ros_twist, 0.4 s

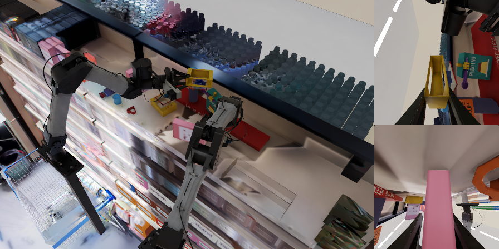R 442 -54 71, -22 67 -71, -95 -32 -1, 52. L 517 60 235, 74 -67 -4, -13 -9 -99, 36. Camera -190 -532 1023, 50 42 -75, 64 -77 0

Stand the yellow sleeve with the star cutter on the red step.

right_twist: {linear: {x: 0.006, y: -0.005, z: 0.048}, angular: {x: 0.01, y: -0.05, z: -0.01}}
right_gripper: {position: 0.051}
left_twist: {linear: {x: 0.000, y: 0.000, z: 0.000}, angular: {x: 0.00, y: 0.00, z: 0.00}}
left_gripper: {position: 0.000}
